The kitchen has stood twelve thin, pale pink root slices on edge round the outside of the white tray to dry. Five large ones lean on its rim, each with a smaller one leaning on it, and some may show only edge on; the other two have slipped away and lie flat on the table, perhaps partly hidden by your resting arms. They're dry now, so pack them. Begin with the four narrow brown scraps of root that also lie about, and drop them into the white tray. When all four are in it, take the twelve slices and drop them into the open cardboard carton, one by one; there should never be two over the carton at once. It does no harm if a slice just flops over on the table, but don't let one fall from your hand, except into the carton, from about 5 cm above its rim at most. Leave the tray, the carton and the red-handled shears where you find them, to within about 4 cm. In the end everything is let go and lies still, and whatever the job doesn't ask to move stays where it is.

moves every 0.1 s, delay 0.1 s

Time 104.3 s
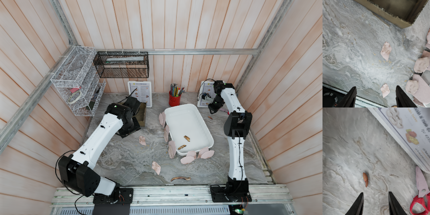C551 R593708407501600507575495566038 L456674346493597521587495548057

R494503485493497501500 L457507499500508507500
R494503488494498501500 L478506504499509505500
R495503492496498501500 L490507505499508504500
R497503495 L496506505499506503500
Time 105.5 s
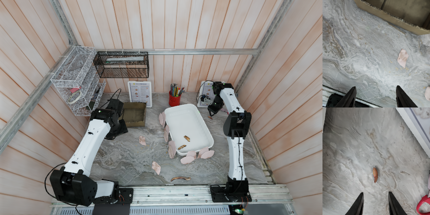C551 R591709402500600500573500568038 L442675345489596524591500542058

hold
hold
hold
hold
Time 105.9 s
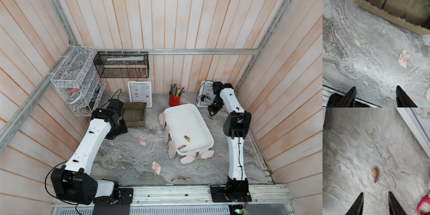C551 R591709402500600500573500568038 L442676345489597523591501542058

hold
hold
hold
hold
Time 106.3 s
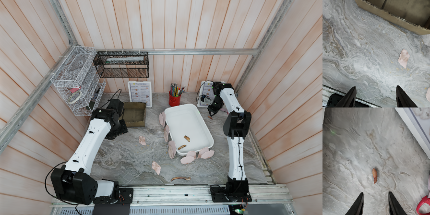C551 R591709402500600500573500568038 L442676345488597523591501542058

hold
R499501502501500500500
R499503505502499500500
R499504507503499500500
R499504508504499500500
R498505507503498500500
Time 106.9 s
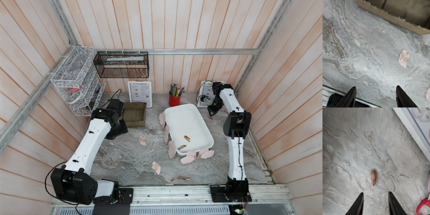C551 R591711403500600501573499569038 L442676345488597523591501542058

R498505506503498500500
R498502506503498500500
R497504504502497500500
R497503503502497500500
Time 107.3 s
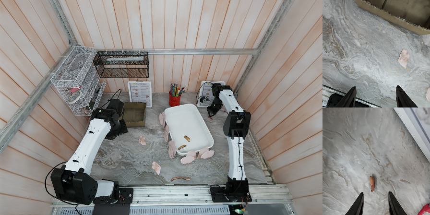C551 R591714404500600502572499570038 L442676345488597523591501542058

R496503503502497500500
R496504503
R496502504502498500500
R496500504
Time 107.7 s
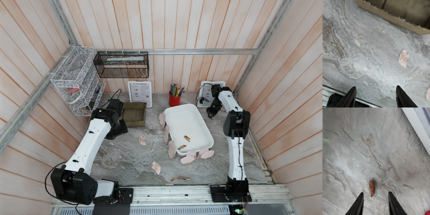C551 R591717404500600502571499571038 L442676345488597523591501542058

R496502503
R496504502
R496504501
R496503502
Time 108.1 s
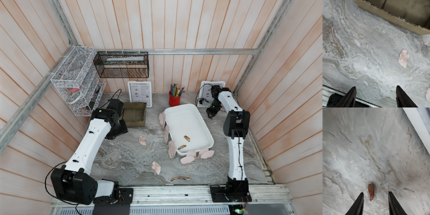C551 R591718404500600502570499571038 L442676345488597523591501542058

R496504503
R496503502
R496503502
R496504502
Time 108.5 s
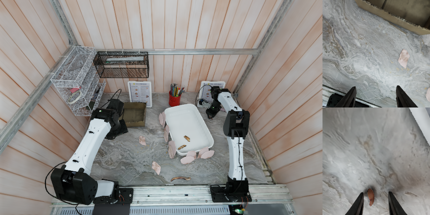C551 R591720404500600502570499571038 L442676345488597523591501542058

R496502502
R496503502
R500500500500500500500
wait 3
R500501498499500500463
